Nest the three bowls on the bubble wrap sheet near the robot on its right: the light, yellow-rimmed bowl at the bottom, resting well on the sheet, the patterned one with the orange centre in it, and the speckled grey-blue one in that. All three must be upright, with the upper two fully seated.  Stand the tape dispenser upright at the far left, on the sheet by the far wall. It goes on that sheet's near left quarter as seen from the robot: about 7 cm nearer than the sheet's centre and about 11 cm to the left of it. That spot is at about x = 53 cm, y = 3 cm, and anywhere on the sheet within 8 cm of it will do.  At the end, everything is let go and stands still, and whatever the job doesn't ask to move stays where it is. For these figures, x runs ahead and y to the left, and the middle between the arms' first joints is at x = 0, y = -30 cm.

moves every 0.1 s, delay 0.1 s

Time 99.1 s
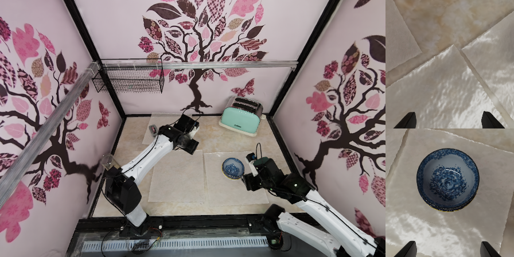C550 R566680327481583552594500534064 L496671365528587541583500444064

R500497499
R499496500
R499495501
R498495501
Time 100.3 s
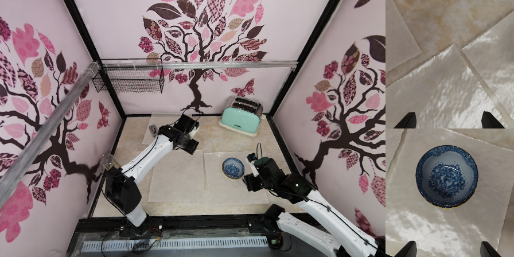C550 R566679326482584551594499534064 L496671365528587541583500444064

hold
hold
hold
hold
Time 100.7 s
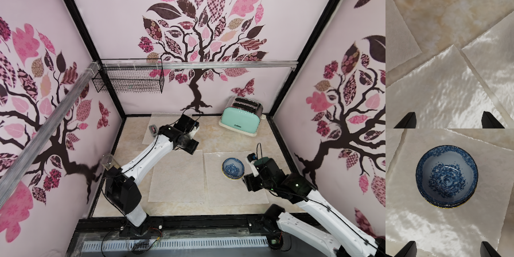C550 R566679326482584551594499534064 L496671365528587541583500444064

hold
hold
hold
hold
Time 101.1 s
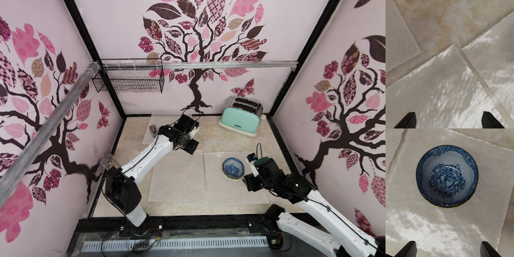C550 R566679326482584551594500535064 L496671365528587541583500444064

done
